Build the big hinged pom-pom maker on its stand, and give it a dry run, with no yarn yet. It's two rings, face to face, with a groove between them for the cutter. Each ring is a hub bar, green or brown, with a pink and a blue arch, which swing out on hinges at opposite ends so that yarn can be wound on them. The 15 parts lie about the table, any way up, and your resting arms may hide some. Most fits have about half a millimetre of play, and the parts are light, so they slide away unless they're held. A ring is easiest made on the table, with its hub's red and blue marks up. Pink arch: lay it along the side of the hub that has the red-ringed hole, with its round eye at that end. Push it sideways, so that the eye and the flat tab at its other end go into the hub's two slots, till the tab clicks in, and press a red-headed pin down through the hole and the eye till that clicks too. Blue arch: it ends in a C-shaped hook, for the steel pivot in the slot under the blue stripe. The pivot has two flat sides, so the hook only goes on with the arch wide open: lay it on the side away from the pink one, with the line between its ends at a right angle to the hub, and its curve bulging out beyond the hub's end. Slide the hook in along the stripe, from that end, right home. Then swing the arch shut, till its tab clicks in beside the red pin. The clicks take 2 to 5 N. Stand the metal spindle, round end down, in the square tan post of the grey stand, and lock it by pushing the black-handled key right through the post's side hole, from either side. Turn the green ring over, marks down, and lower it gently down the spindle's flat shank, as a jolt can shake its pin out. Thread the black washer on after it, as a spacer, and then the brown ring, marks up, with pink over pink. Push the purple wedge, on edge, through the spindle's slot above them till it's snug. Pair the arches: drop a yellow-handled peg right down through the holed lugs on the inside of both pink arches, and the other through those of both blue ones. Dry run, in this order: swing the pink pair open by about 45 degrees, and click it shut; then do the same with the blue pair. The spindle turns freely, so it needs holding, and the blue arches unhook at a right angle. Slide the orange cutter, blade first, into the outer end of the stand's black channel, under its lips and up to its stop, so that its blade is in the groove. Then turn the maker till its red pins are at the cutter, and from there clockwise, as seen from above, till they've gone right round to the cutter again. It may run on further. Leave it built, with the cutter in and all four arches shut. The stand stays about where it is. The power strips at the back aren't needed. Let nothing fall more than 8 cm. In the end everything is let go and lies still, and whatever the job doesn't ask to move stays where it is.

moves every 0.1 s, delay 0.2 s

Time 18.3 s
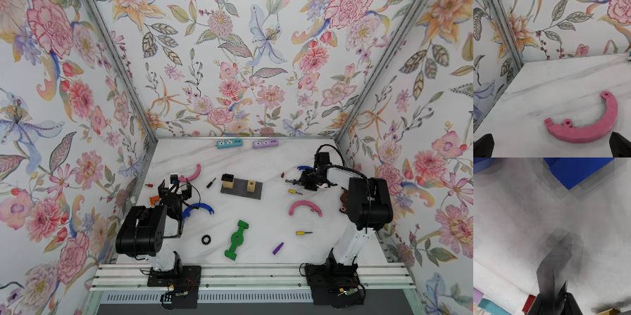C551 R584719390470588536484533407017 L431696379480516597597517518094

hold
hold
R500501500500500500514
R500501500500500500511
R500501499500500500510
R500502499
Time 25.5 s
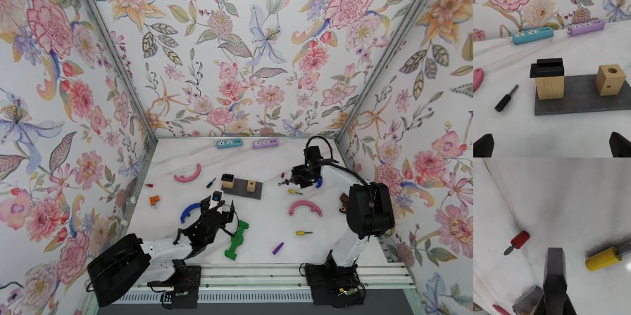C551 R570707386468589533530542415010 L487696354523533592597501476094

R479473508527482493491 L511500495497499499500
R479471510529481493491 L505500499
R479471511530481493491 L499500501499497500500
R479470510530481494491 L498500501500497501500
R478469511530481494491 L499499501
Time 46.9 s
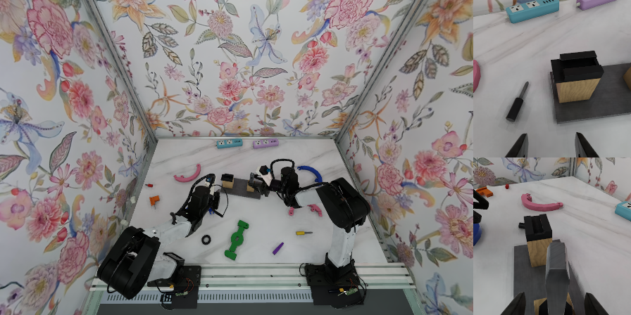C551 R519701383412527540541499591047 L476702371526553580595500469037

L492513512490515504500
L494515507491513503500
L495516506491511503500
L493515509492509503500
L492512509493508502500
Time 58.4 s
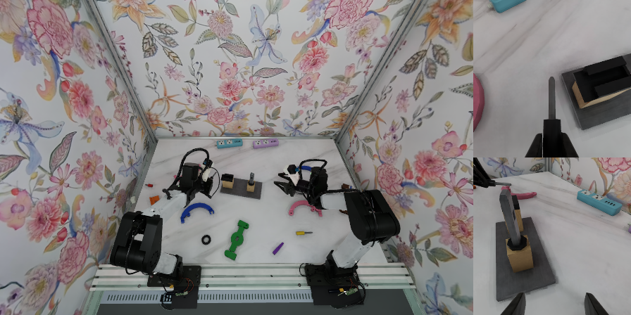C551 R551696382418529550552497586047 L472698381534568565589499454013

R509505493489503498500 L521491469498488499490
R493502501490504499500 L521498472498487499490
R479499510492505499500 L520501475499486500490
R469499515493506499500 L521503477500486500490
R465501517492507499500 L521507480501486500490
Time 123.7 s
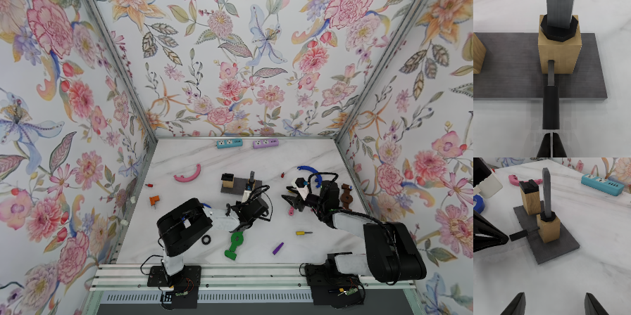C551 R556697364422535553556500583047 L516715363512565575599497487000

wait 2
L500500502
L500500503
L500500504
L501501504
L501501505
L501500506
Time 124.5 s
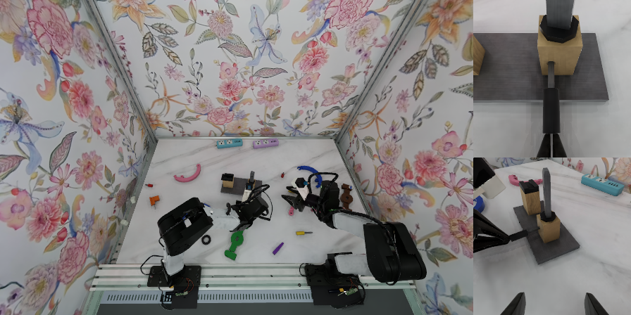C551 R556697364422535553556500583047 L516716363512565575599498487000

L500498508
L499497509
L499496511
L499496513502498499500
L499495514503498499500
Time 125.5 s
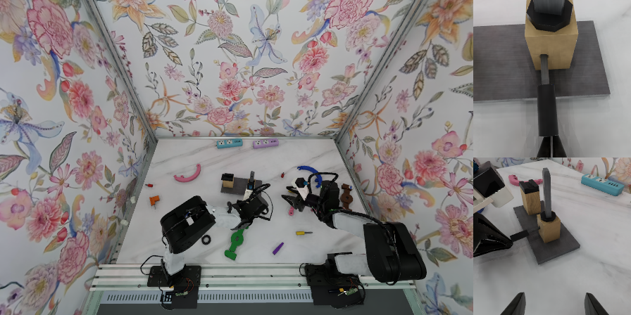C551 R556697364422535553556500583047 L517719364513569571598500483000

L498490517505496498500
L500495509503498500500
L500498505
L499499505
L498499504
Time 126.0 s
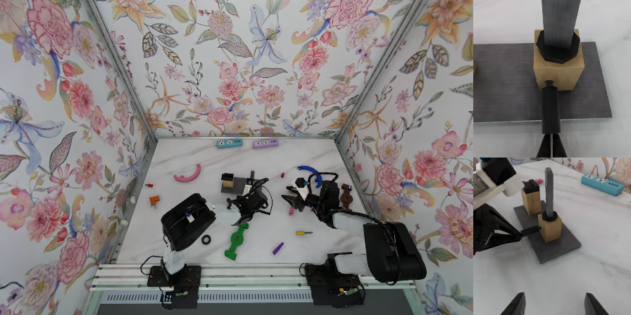C551 R556697364422535553556500583047 L517716369513567574599497486000

L497499503
L498499502
L498499502
L498499502
L498499502
L498499502
L498499502
L498500501
L498500501
L498500501
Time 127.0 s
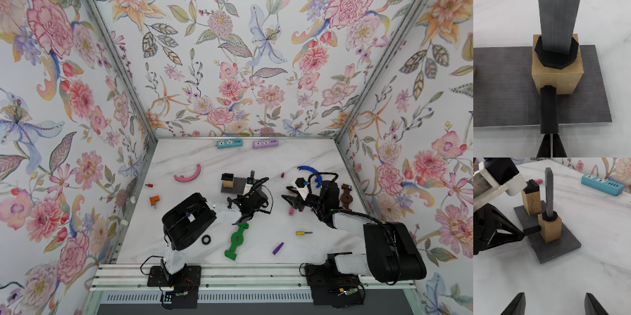C551 R556697364422535553556500583047 L518716370512566574599498486000

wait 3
L499499502
L499499503
L500500503
L501499503
L501499503
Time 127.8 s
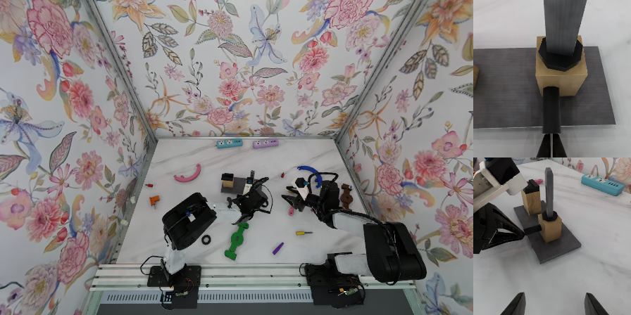C551 R556697364422535553556500583047 L517716371511566574599498486000

L501498503
L501498503
L501498503
L501498503
L501498503
L501498503
L501498503
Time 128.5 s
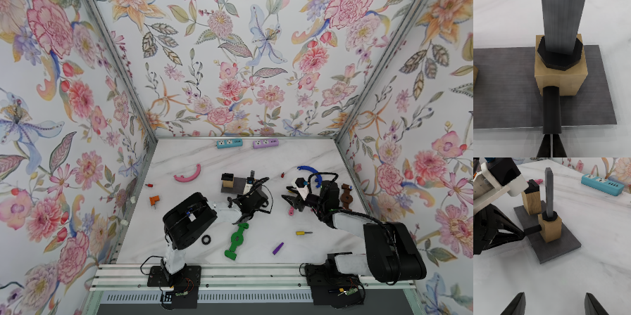C551 R556697364422535553556500583047 L517716371511566574599499486000

L501498503
L501498503
L501498503
L501497503
L501497503
L501497503
L501497503
L501497503
L501497503
L501497503
L501497502
L501497502
L500497502
L500497502
L500492498
L499483491500500500500
L499478487
L499479488
L499483488
L499490488
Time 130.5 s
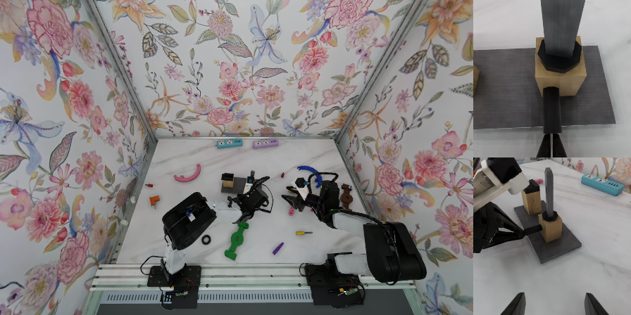C551 R556697364422535553556500583047 L517716371511567574599500486000

L498495487
L498497486
L498497486
L498497486
L498497486
L498497486
L498497486
L498497486
L497498487
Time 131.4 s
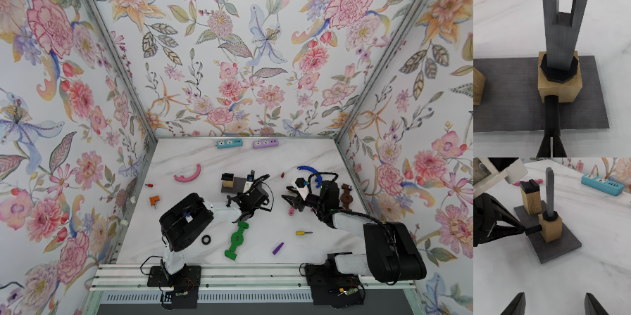C551 R556697364422535553556500583047 L517712372511565575599499487000

L497503489497501502500
L497508490497501503500
L496510492497501503500
L497509493498501503500
L497509493498501503500
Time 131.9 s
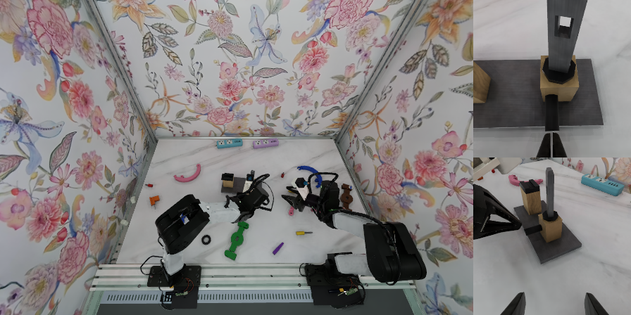C551 R556697364422535553556500583047 L517709370511565575599497487000

L497509493498501503500
L497509493498501503500
L497509493498501503500
L497509493498501503500
L497508494498501502500
L497507496
L498504498
L500502499
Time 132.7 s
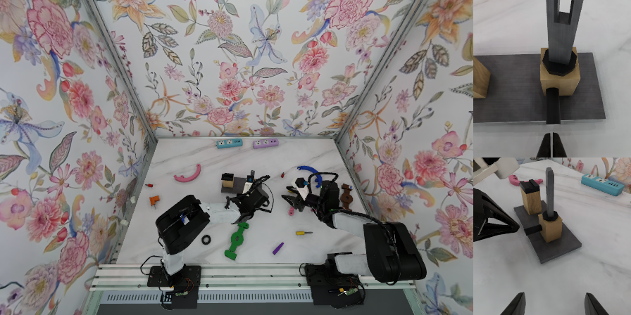C551 R556697364422535553556500583047 L517710369511566575599499487000

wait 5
L502513504
L504524509
L503519504
L502512496
L500491487499502500500
L499476483
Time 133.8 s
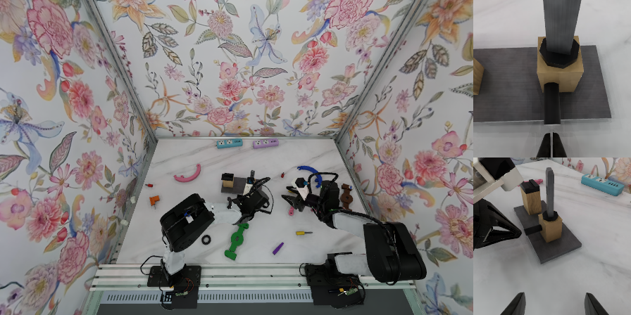C551 R556697364422535553556500583047 L517715369510567574599500487000

L495471472499503499500
L491474465498505500500
L488489474497503502500
L486502472496504503500
L486508468495505503500
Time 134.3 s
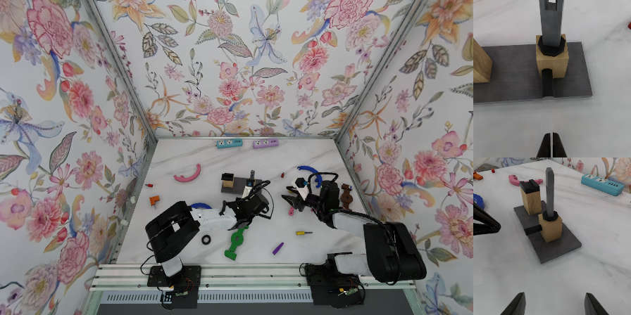C551 R556697364422535553556500583047 L516706360515566573598497482000

L484509459494507503500
L487503456494508502500
L489502457494508501500
L488505457494508501500
L486508456493508502540
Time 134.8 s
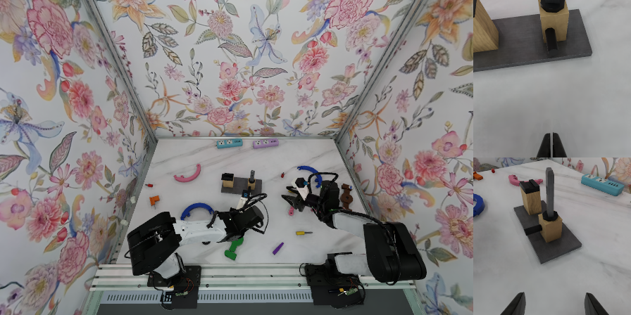C551 R556697364422535553556500583047 L510706346518570569597500475000

L485509457493507502540
L486507460493506502540
L488507470494504502536
L489509475495503502529
L490511479495503503512
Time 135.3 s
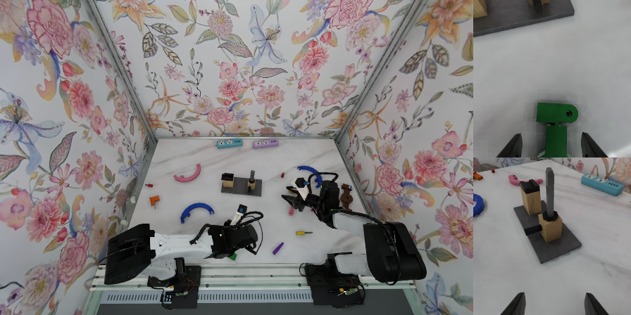C551 R556697364422535553556500583047 L506707331525573564594499465047

L491512480495503503500
L493509483496502502500
L494508486496502501500
L495507488497502501500
L496506492497501501500
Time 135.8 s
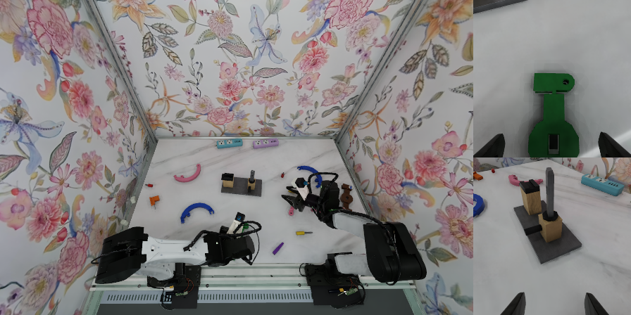C551 R556697364422535553556500583047 L503709322526576559592499460076

L497507494497501501500
L498510495
L498512496
L501510496
L503507497
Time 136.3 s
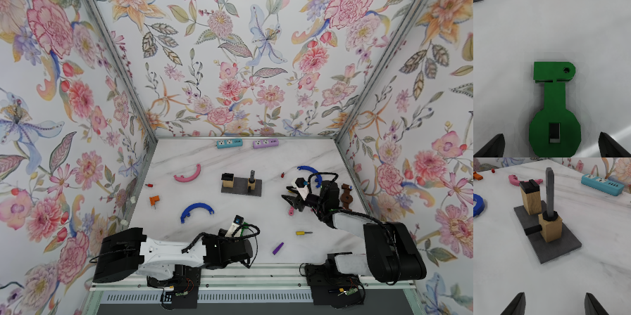C551 R556697364422535553556500583047 L502711320526577558591499460076

L503506497
L502506497
L502506498
L502505498
L502505498
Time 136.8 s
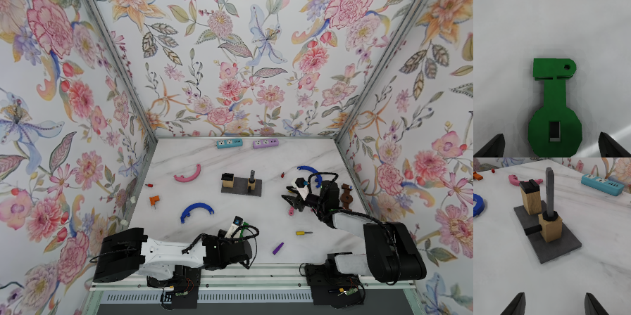C551 R556697364422535553556500583047 L502712320527577558591499460076

L501505498
L502505498
L501505498
L502505498
L501505498
L502505498
L502505498
L502507499494501503493
L502510500490502505493
L504513501486502507500
L506513502485502508500
L507509500488503506500
L506509498491504504500
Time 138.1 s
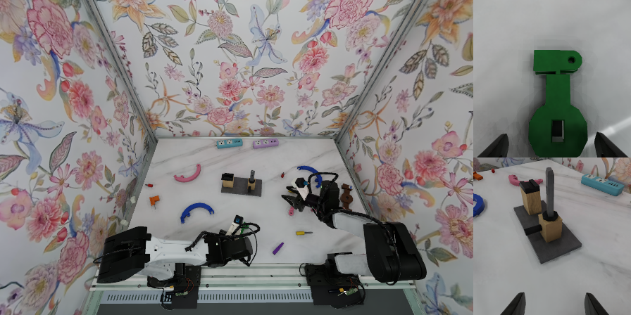C551 R556697364422535553556500583047 L501715320523582552592499460069

L504509498494503502500
L505510500496503502500
L505510502497502501500
L505509503
L504509503
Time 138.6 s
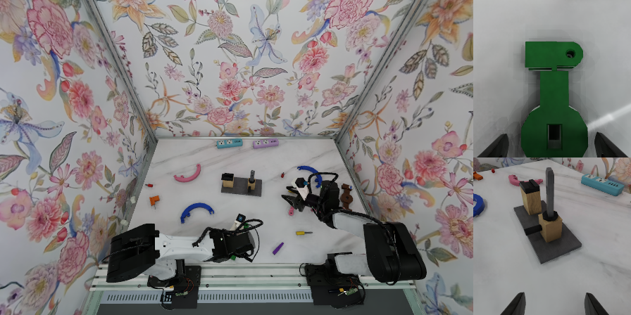C551 R556697364422535553556500583047 L502718320521587545591499459069

L503510502
L501509501
L500508501
L500506501
L500506500
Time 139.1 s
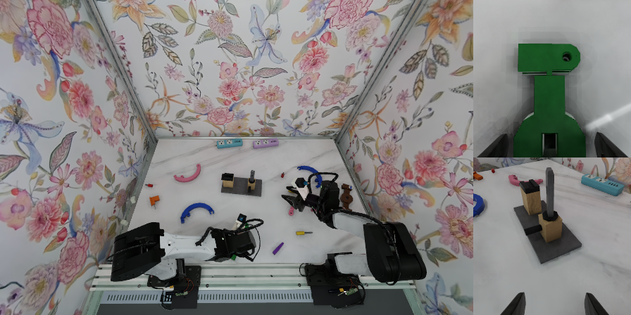C551 R556697364422535553556500583047 L503720321522587545591498459069

L499506500
L499506500
L499506500
L499506500498501502500
L499506500
L499505500
L499504500
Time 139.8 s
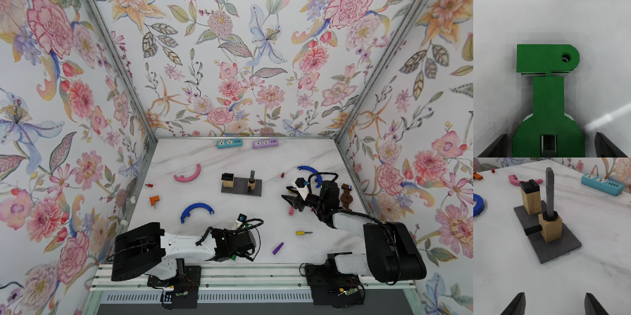C551 R556697364422535553556500583047 L504720321522587544591498459069

L499504501
L500503500
L500503500
L500503500
L500502500
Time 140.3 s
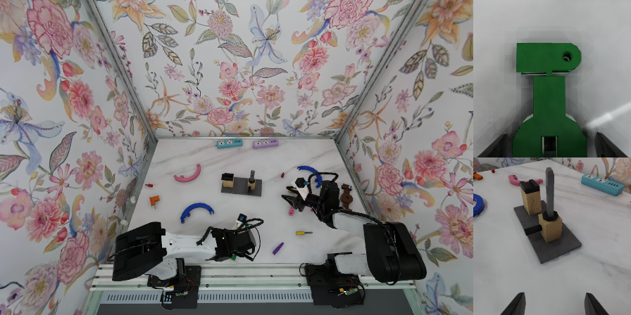C551 R556697364422535553556500583047 L503721321521587544591498459069

L500502500
L500502500
L500502500
L500502500
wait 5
L500500500500500500460
L500500500500500500460
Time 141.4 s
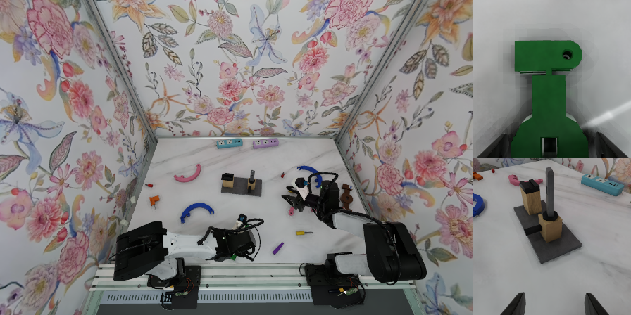C551 R556697364422535553556500583047 L503721321521588543591499458069

L500500500500500500460
L500500500501500500460
L500500500501500500460
hold
hold
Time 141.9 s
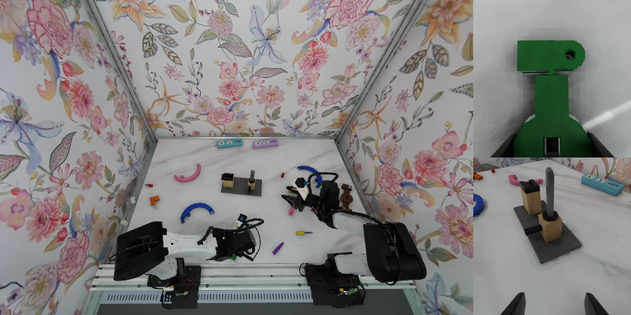C551 R556697364422535553556500583047 L503721321521588543591499458054

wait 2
R503494497 L500493501
R506489495 L499486501
R510476492 L498474503500500499490
R511466490 L499462505499500497490
R508468491496499503500 L500459514497499490490
R503477491490499507500 L499465520494499485490
R500495490482500511500 L496476523491499482490
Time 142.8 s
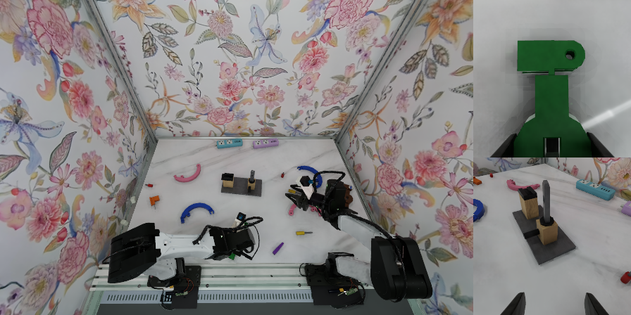C551 R560689363424533555558498581047 L502716321522588543591498459054

R500503490478502514500 L499484521489501480490
R500503491477503517500 L504488518488504477490
R500502492477503518500 L510486516488505475490
R500504492476503519500 L517482515490505472490
R500506492476503519500 L521478515491505470490
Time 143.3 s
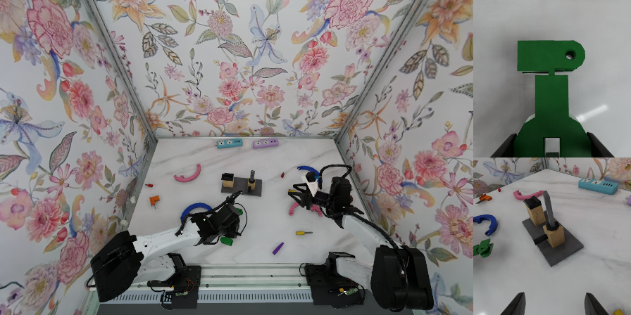C551 R561686361421533552559519578047 L497711333535587535592475470054

R499508491476504519500 L524479514491505470490
R499507491477504519500 L525480514491505470490
R499505492477504519500 L528479513491505470490
R500504493478504519500 L530477513491504470490
R500503494478503519500 L533474512491502469490
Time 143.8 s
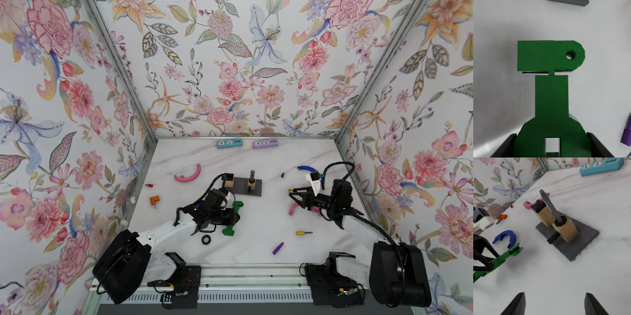C551 R561688359418530548556552564047 L499709340558577525581446478054

R501504493478503519500 L535473512491502468490
R501503494478503519500 L537471512491501468490
R500503493479504519500 L538471512491500468490
R500503493479504519500 L541469512491500468490
R500502493479504519500 L543467511492500468490
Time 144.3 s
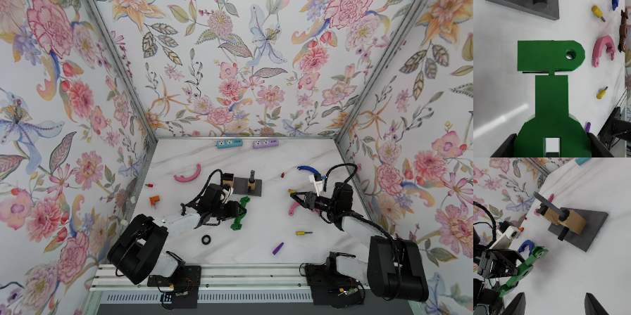C551 R562690357415525546546578543047 L508707345578561517563423490054

R501501495480504519500 L547465510492500468490
R501500495480503518500 L550463507492501467490
R501500495480503518500 L553462506493501467490
R501499495481503518500 L554459506493500467490
R500499495486502513500 L542457507498501473490
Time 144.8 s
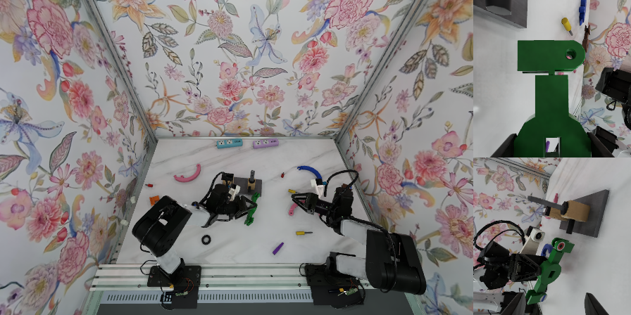C551 R563693355414519546531593519047 L520707350590541516541409505054

R500499496487502513500 L543451510500499472490
R501497497488503512500 L542452511500498473490
R501500496488503511500 L539460509500498476490
R498500498489502511500 L534465505499499479490
R494499501490502510500 L529465505500499481490
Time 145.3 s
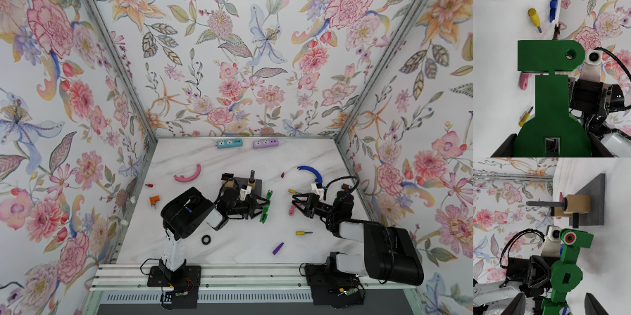C551 R563694354413514547514599496047 L537704351597517515515403518054

R494500501493501508500 L521467506502499484490
R491497504497501505500 L514471504503500488490
R490497507500502503500 L507475503503500491490
R489498508 L506477502504501492490
R492498508 L506478502504501493490
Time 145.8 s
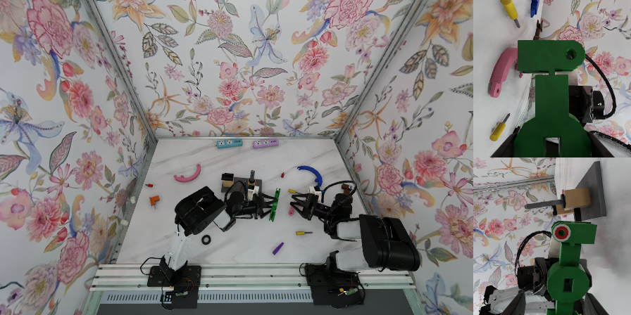C551 R561695354412511547503599483047 L544701352598506516503403522054

R494497508502503500500 L506479501504501493490
R494498508502503500500 L506480501504501493490
R494499509 L506480501504502493490
R494499509 L506480500504502494490
R496497509502502500500 L506481500504502494490
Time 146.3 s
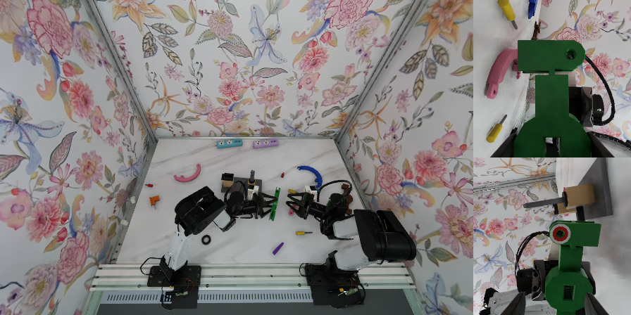C551 R557695355412510546502598482047 L544700352598505517501403523054

R498495508503502499500 L506481500504502494490
R500495508503502499500 L506481500504502494490
R500496506503502499500 L506481500504502494490
R500496505503502500500 L506481500504502494490
R500497504 L506483500504502495490
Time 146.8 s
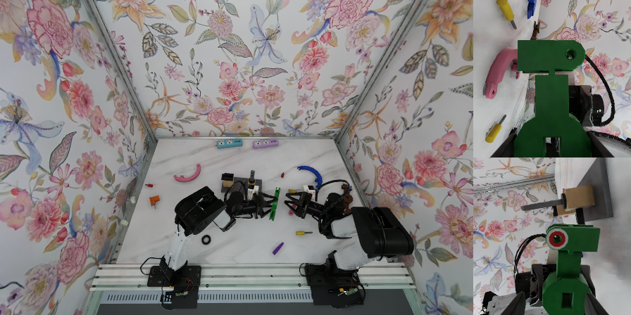C551 R556696356412510547502598482047 L545700352598505517501403523054

R500497504 L504488499503501496490
R500498504 L502494498502501498490
R500498503 L501497498
R500498503 L501498499
R500498503 L501498499
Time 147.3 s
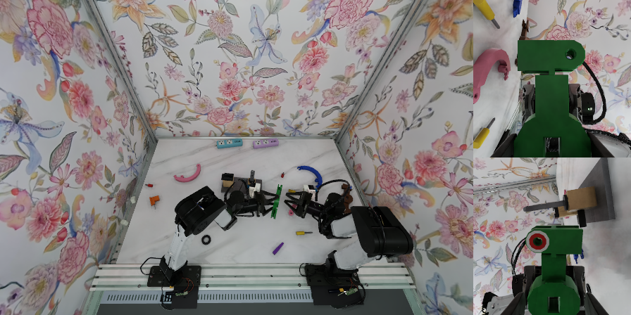C551 R556695356412510547502598483047 L546696353599500517497402520054

R500498503 L501498499
R500498503 L501498499
R500498503 L501498499
R500498503 L501498499
R500498503
R499499502
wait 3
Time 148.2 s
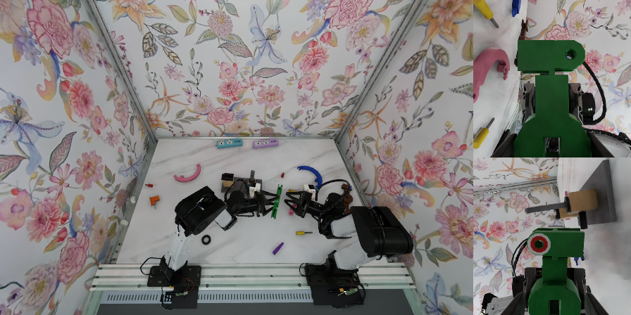C551 R556695357413509548502599484047 L546695353599500517496402519054

hold
R497500502500499499494
R494500503500499499494
R491500506
R490502507
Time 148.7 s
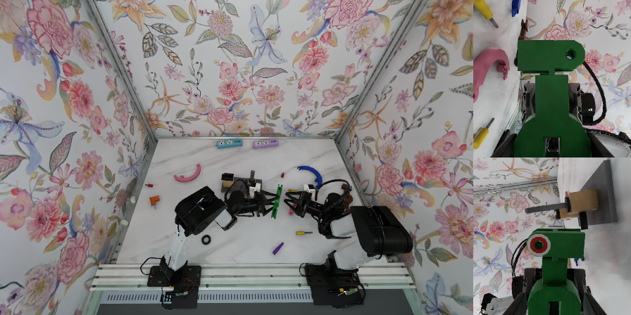C551 R555695357413509548502599484044 L546695353599500517496402519054

R494503506
R495502506
R495499507
R494498506
R494498507
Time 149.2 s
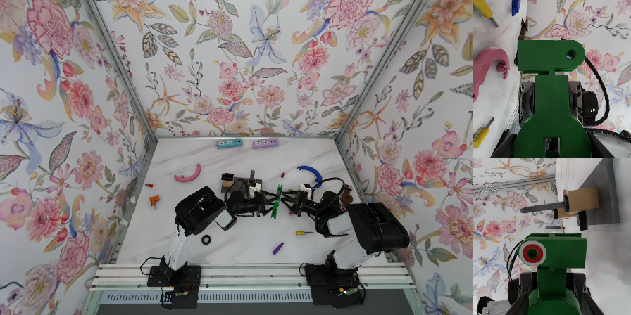C551 R552696358412511547503599483042 L546695353599500516496402519054

R495499507
R496499506
R497499505
R497498505
R498498504
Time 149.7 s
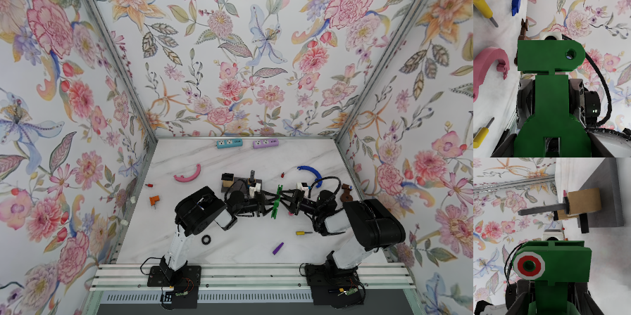C551 R549696360412511547503599483042 L546695353599500516496402519054

R499498503
R500498502
R500498502
R500498502
R500498502
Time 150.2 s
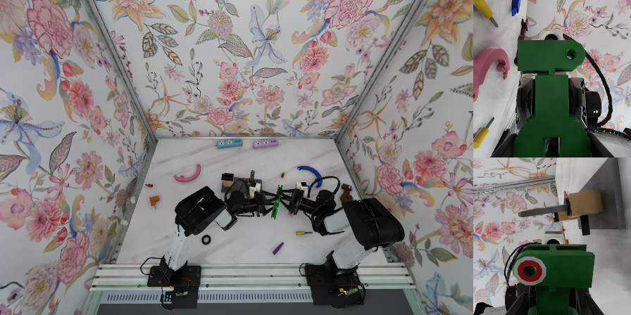C551 R549696361413511547503599484042 L546695353599500516496402519054

R500498502
R500498502
R500498502
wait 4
R500500499500500501460
R500500500500500501460
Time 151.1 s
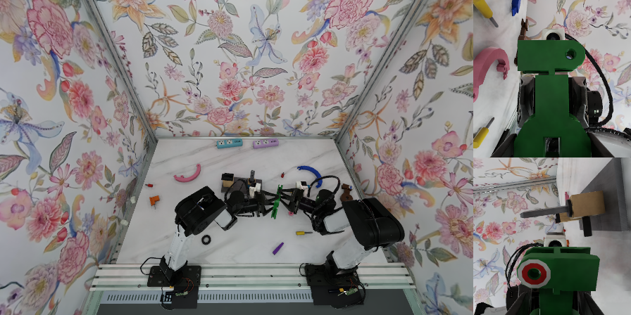C551 R548695361413510548503599484042 L546695353599500516496402519054

R499500498500499501477
R499500498500499500477
R499500498500499500477
hold
R499500498
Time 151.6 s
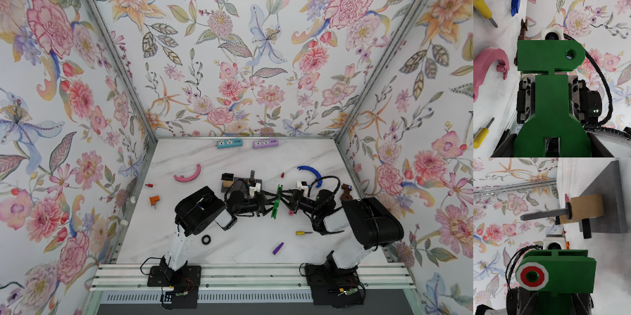C551 R549696362413510549503599484024 L546695353599500516496402519054

R500500498
R499500498
R500500498
R500500498
R499500498
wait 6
L500500500500500500515
L500500500500500500515
L500500500500500500514
L499502500
L499504501
L499505500
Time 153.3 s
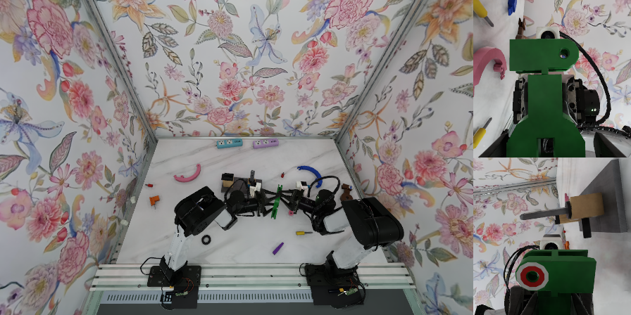C551 R549696362413510548503599484024 L546694352599499516496402518068

L499505501
L499505501
L499505500
L499505500
L499505501
L499505501
L499505501
L499505501
L499505501
L499505500
L499505500
L499505500
L499505500
L491505499
L483505498
R503499498501499499490 L476506495
R505498497501498498490 L472504495
R504497495503494493490 L476494501500498501500
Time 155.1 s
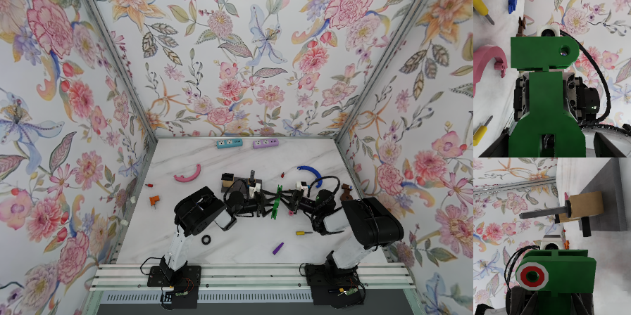C551 R549696361413510548503599484024 L545695351599499516496402518068

R502498494505491488490 L481488504500496503500
R497499495506488484490 L478483512500492507500
R492502497506487481490 L471486520498488512500
R494509497501490485490 L474498520497488512500
R493513494499490485490 L471509524495487514500
